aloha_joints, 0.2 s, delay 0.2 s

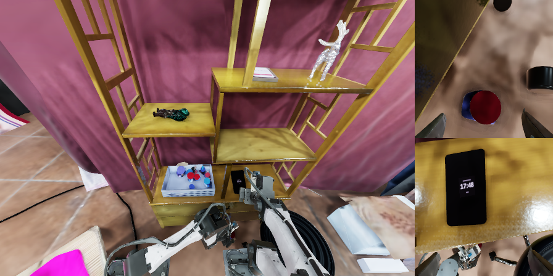R joints -12 53 26 -24 -1 -1, 253 -272 465, 62 -12 -78, -18 -98 0, 91. L joints -63 184 84 57 5 2, 203 -213 68, 25 -69 -68, -93 -37 3, 78. Camera -83 0 1107, 78 -8 -62, -8 -100 4
[-1.097, 3.213, 1.459, 0.998, 0.096, 0.036, 0.85, -0.209, 0.925, 0.448, -0.421, -0.010, -0.023, 1.00]

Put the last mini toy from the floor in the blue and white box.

[-1.077, 3.444, 1.760, 0.972, 0.151, 0.032, 0.85, -0.209, 0.925, 0.448, -0.421, -0.010, -0.023, 1.00]
